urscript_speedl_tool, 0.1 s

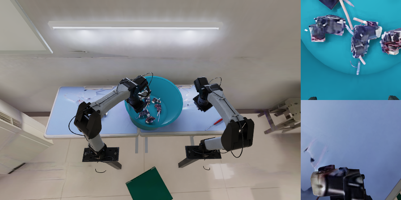R 336 859 433, 21 97 14, 55 0 -83, 24. L -63 854 426, 9 100 5, 66 -2 -75, 72. Camera 991, 2 87 49, 100 -2 0

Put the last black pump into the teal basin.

speedl(in_tool([0.000, 0.000, 0.000, 0.00, 0.00, 0.00]), a=5) # right
rq_move(255) # right
speedl(in_tool([-0.111, -0.087, -0.017, 0.04, 0.08, -0.24]), a=5) # left
rq_move(55) # left
